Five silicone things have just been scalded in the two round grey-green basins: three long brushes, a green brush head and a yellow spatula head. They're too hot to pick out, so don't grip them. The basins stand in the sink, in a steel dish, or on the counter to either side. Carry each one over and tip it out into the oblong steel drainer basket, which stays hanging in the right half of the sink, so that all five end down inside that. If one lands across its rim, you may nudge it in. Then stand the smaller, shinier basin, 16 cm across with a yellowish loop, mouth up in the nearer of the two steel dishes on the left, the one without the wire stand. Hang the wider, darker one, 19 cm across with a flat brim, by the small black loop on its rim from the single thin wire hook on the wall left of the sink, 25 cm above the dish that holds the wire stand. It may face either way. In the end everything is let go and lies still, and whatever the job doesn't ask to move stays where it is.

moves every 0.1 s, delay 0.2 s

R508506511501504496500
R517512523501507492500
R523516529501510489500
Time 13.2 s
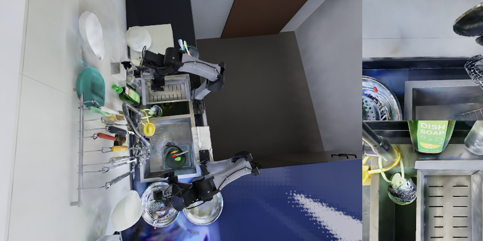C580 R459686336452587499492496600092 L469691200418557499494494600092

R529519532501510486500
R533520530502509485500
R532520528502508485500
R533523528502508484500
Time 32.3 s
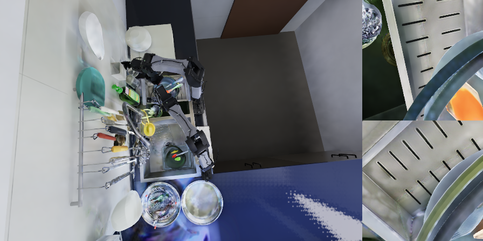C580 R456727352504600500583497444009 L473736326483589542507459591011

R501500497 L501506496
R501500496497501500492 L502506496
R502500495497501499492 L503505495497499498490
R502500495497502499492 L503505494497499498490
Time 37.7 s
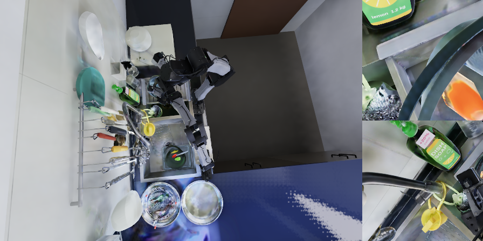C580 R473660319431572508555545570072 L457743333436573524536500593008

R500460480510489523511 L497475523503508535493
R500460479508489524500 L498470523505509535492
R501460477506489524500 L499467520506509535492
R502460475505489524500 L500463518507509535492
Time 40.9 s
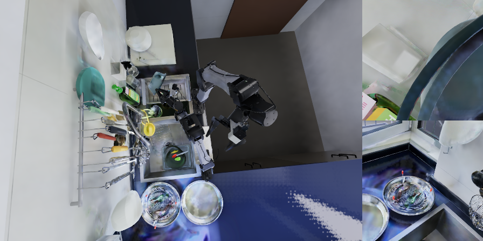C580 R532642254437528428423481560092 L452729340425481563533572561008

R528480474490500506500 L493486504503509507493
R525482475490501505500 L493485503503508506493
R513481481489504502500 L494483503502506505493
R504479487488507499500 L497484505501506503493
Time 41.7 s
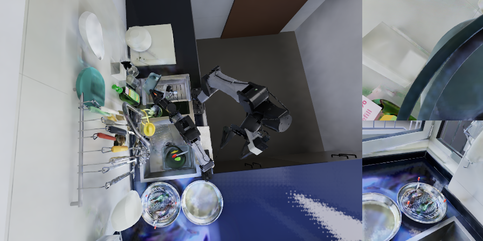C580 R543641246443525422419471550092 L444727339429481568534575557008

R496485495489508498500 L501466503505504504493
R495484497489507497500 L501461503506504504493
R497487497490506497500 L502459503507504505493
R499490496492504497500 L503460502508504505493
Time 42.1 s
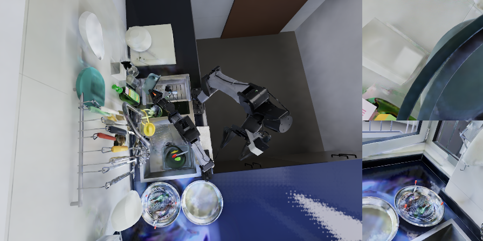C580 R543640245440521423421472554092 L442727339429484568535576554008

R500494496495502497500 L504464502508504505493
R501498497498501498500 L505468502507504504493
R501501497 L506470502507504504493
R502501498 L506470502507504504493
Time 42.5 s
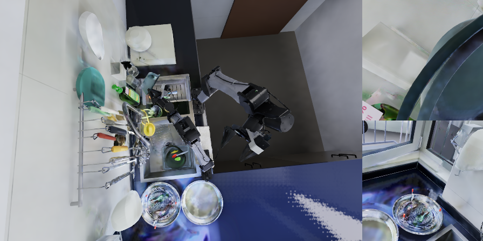C580 R542637245437518424422477559092 L441725340429482568534576555008

R500499500 L505470501507504504493
R499498502 L505471501507503504493
R499499502 L504477500506502503493
L502487499504501502493
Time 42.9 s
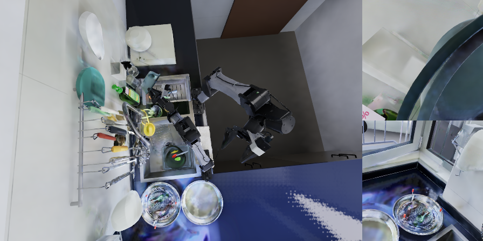C580 R543638244437517424423477559092 L442722340431481570534576555008

L502495499
hold
hold
hold
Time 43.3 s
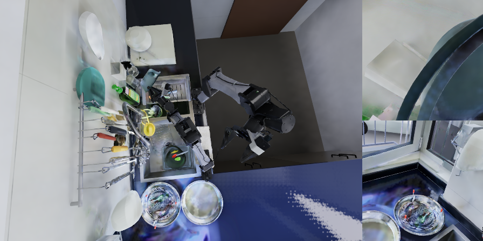C580 R543637244437517424422478559092 L442717341432477570534574558008

L500502499
L500504500
L500504500
L500505500
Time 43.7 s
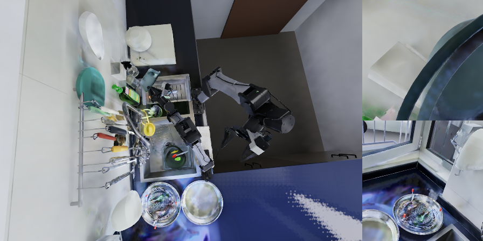C580 R543637244437518424423477559092 L443716340432475569533574559008

L500505500
L500505500
L506502487497500494493
L512498474495500489493
L518495462493500485493
L512490473496499488493
L510495472495499487493
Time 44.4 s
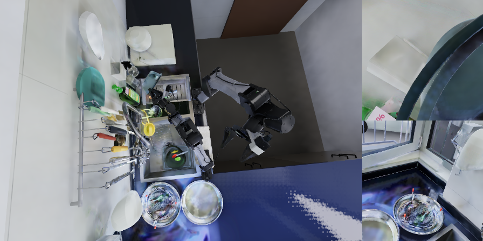C580 R543637244437518424422477559092 L445717336432481570538574556008

L509510469491499484493
L512523460486499480493
L507520469488499484493
L508516469490500484493
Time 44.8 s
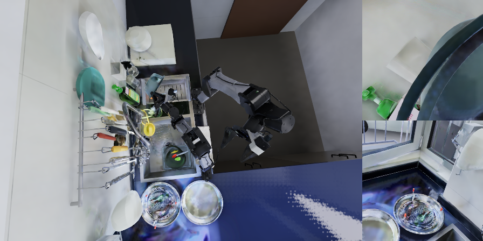C580 R543638244438518424422477559092 L451709324430489571545570555008

L510521466489501483493
L515528459486502480493
L512525469488502483493
L512525469488502483493
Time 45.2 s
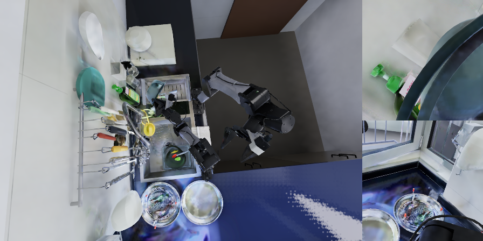C580 R543638244437518424422477559092 L453706314429498570551567554008

L514531467487502482493
L516538458485502479493
L513534467487502482493
L514533467488502482493
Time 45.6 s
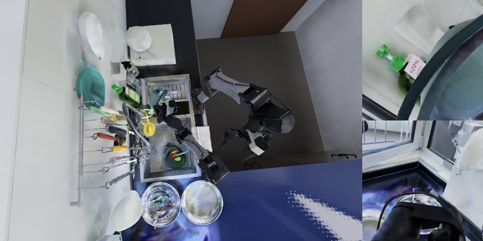C580 R543638244437518424422477559092 L456705303429509570558564550008

L516538465487502480493
L518542457485502478493
L516537466487502481493
L517538467487502481493
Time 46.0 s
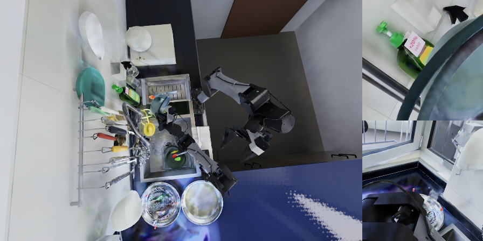C580 R543638244438518424422477559092 L459705290431522569565559547008

L519544465486501479493
L520545457486500477493
L518540465488501481493
L519540466488501480493
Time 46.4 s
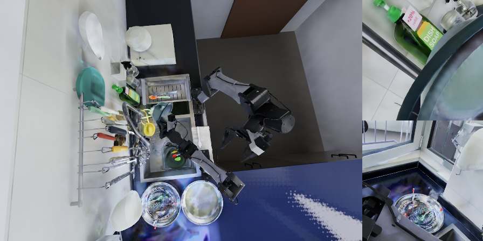C580 R543638244438518424422477559092 L461707279432533566570555545008

L520543464487501479493
L521542456486500478493
L520534466489501482493
L521531468489501482493
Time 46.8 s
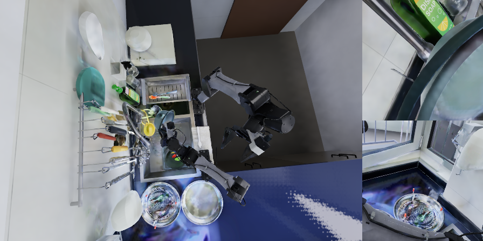C580 R543638244438518424422477559092 L463711268434543561574549545008

L521529467489501482493
L519526458489500481493
L517518469491501485493
L519517470492502484493
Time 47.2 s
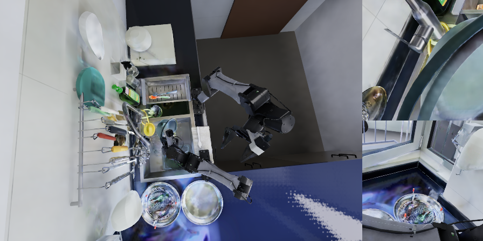C580 R543638244438518424422477559092 L466716256437556554578543546008

L521518469492502483493
L521518460492500482493
L520516471494501484493
L522517474495502483493
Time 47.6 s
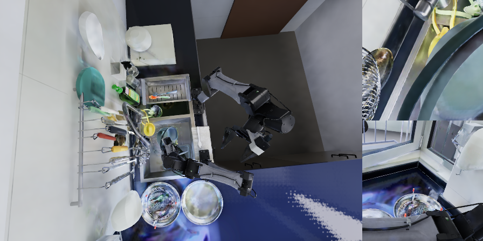C580 R543638244438518424422477559092 L467717243439565546578538549008

L523517472496502482493
L521517463496500480493
L520517474497501482493
L523518478499502481493
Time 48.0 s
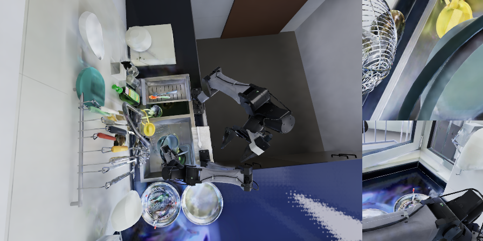C580 R543638244438518424422477559092 L468717228441572536576535554008

L524517476501502481493
L523515467502499480493
L521514478502501483493
L524513483504503483493
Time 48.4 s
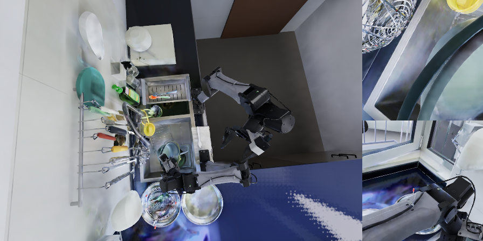C580 R543638244438518424422477559092 L469718217445578530575531558008

L525512482505502483493
L525511472506500482493
L523512483506501484493
L525512487508502484493
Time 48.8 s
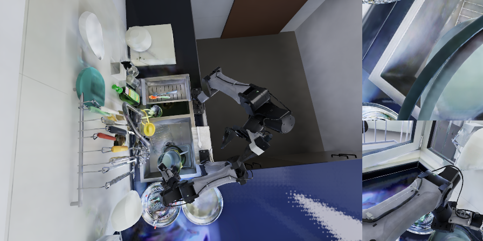C580 R543638244438518424422477559092 L471718204449583524573527563008

L528512486509502483493
L529511477509499482493
L526511487510501485493
L528512491510501484493
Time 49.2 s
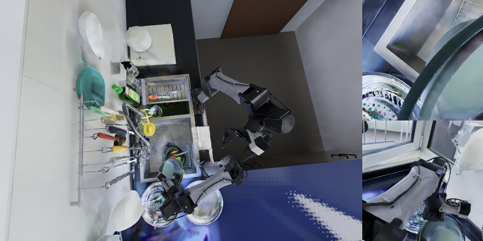C580 R543638244438518424422477559092 L473718190454587518570523568008

L532512489511501483493
L534512481511498482493
L531513490511500484493
L534514493511500483493
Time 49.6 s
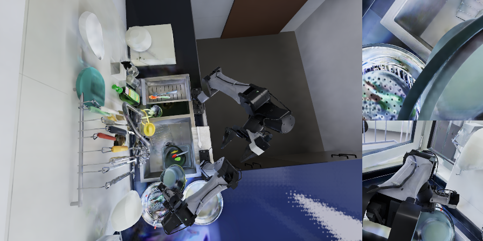C580 R543638244438518424422477559092 L477719181457589517567519572008

L536513493512500482493
L540513485513498481493
L535514494513500482493
L537515498514500482493
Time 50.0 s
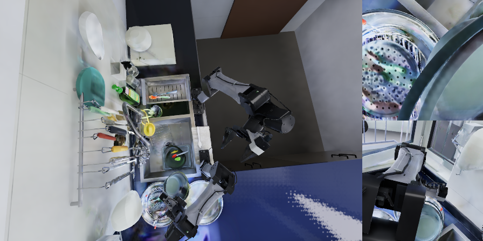C580 R543638244438518424422477559092 L482719170463592514564515576008

L540515499515500481493
L544515493516498480493
L538515500515499482493
L539516504516500482493
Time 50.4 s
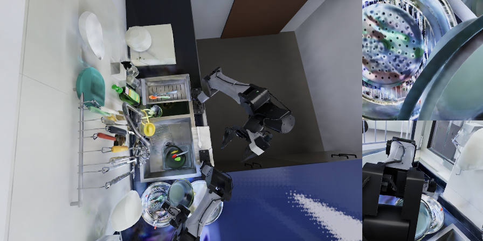C580 R543638244438518424422477559092 L489721159470595511560509580008

L541516505517500481493
L545517498518498480493
L539516505518500482493
L539518509519500482493
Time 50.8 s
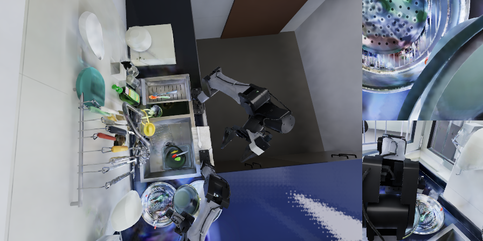C580 R543638244438518424422477559092 L497723150479597510555503583008

L541518509520500482493
L546520504520498481493
L539518510520499483493
L538520513521499483493
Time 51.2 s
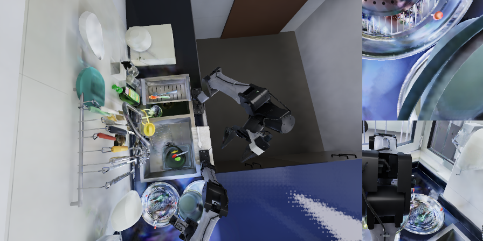C580 R543638244438518424422477559092 L505727141489599510550497587008

L538520513521499483493
L543524509522497482493
L538521515522498484493
L532528521521499486493
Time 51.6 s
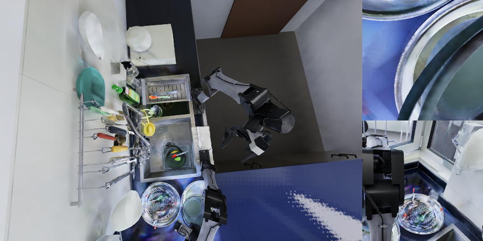C580 R543638244438518424422477559092 L514732133499599511543490590008

L525530525520500488493
L522534525520500490493
L519532526520500491493
L516532528519501492493
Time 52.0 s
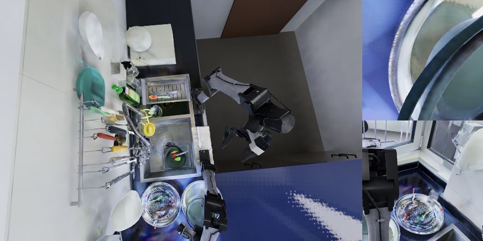C580 R543638244438518424422477559092 L520738129506599514538484591008

L512530530518501493493
L511529532518501494493
L511528532518501494493
L510525532518501494493
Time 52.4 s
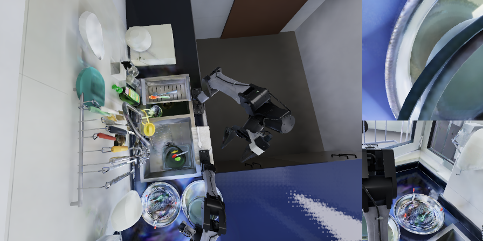C580 R543638244438518424422477559092 L522743128508598515537483591008

L510524532518501495493
L510523532518501495493
L510523533519501495493
L511523533519501494493
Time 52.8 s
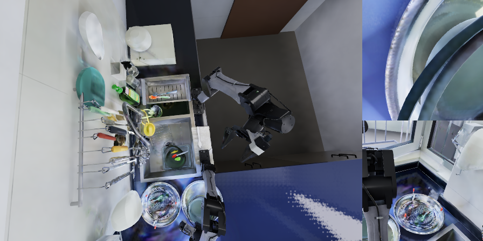C580 R543638244438518424422477559092 L522747128508599515537483591008

L511524533519501494493
L510525534519501494493
L510525534519501495493
L510525533519501495493
L510524532518502495492
L510523532518502495492
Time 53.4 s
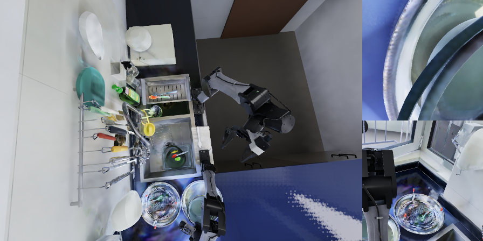C580 R543638244438518424422477559092 L522747128508598515537483591008

L510523532518502495492
L510523531518501495493
L510523531518501495492
L509523531518502495492
L509520529517502495492
L507512523513501497492
L504505516509501498492
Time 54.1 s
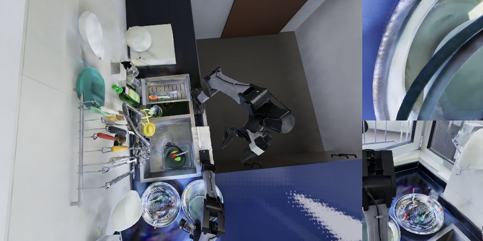C580 R543638244438518424422477559092 L523751131510597521537476590009

L504505515508501498492
L504505515508501498492
L504505515508501498492
L504505515508501498492
L504505515508501498492
L504505515508501498492
L504505515508501498492
L504505515508501498492
L504505515508501498492
L503504511506501499514
L502503507504500499510
L501502505503500499522
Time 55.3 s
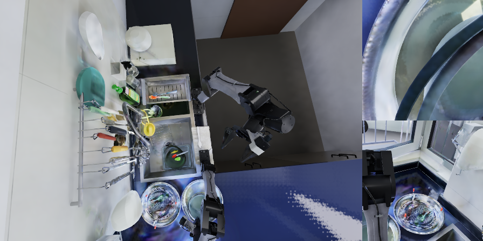C580 R543638244438518424422477559092 L523752132511597524537474589010

L499493496498500500513
L499486494496500501520
L499484495497500501512
L498471493497500501506
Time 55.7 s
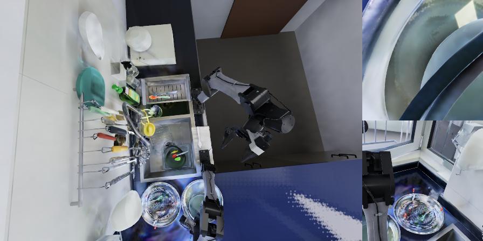C580 R543638244438518424422477559092 L524756134512595528536470588034

L497459490
L492444493497501501500
L489436504499502500500
L485442525502504500500
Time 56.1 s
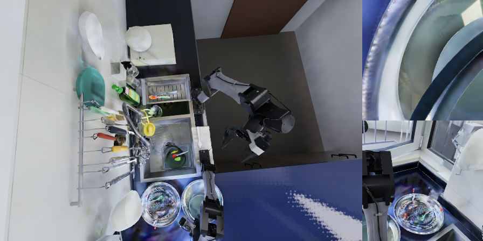C580 R543638244438518424422477559092 L523752130511597523537474589043

L480446539502505500500
L477447547501506501500
L478452552500506501500
L481459555500505501500
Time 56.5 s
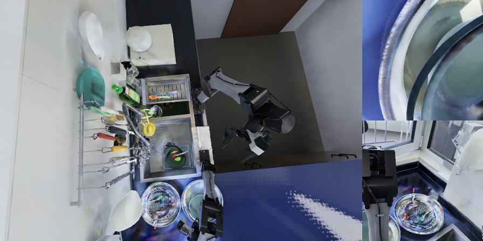C580 R543638244438518424422477559092 L518742134513597522542474587043

L482467556501505501500
L482473556501504502500
L482476554501504502500
L482479553501504503500
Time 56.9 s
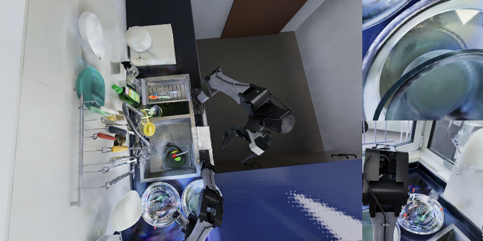C580 R543638244438518424422477559092 L512737147516596522548473583043

L481482551500504504500
L480484551500503504500
L480486549499503505500
L479488547498503505506
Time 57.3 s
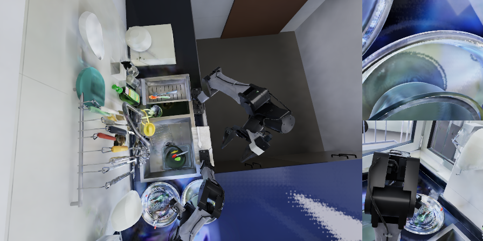C580 R543638244438518424422477559092 L508737161519595523553470579043

L479491546498503505506
L478492546497502505500
L483490532498500506500
L484492531498500507500
